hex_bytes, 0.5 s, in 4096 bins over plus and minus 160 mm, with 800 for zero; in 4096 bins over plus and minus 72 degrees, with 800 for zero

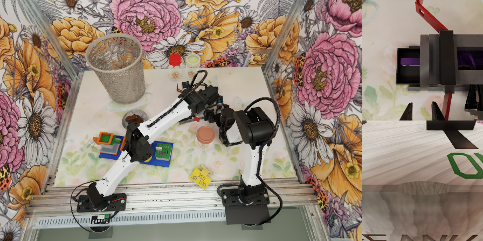R 167 889 612, -27 29 92, 96 2 28, 85. L 32 794 534, -16 82 55, 96 1 27, 23. Camera 937, 0 86 51, 100 0 0

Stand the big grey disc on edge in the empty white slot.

8008008008008008003718028028087FD809806C52
